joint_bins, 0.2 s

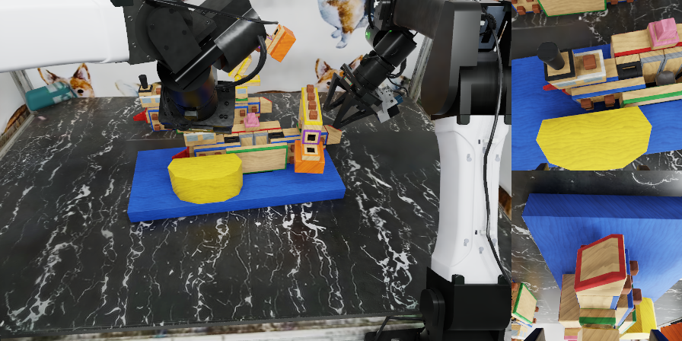R joints -5 128 121 -85 -34 81, 429 -234 129, -1 56 -83, -100 -9 -4, 62. L joints -55 99 93 -59 -32 -43, 300 25 207, 64 1 -77, -6 -100 -6, 51. Camera -158 -35 505, 74 -4 -67, -6 -100 0

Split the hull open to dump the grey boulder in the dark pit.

127 126 135 124 128 126 174 138 126 128 122 133 135 143
